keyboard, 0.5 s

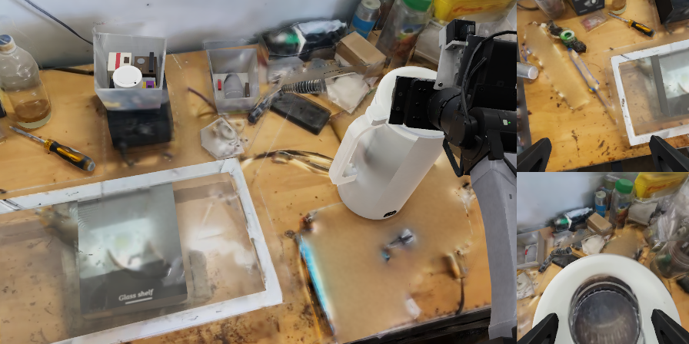R 312 595 504, 4 65 76, 100 0 -6, 88. L -399 583 242, -5 87 49, 100 3 6, 92. Camera 893, 8 85 51, 100 -10 0

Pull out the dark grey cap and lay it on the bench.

R> w1 x61
